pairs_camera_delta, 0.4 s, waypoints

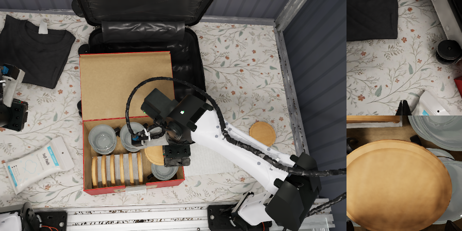R -2 85 781, -12 35 93, -9 -94 34, 93. L -394 -23 716, 3 -21 98, 97 24 3, 0. Camera 886, 12 -35 -93

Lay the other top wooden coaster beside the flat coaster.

R: position x=-12 y=+4 z=+1 rotation rx=-0.7 ry=+0.4 rz=-0.1 grip=+1 | L: rotation rx=+0.1 ry=+0.0 rz=+0.0
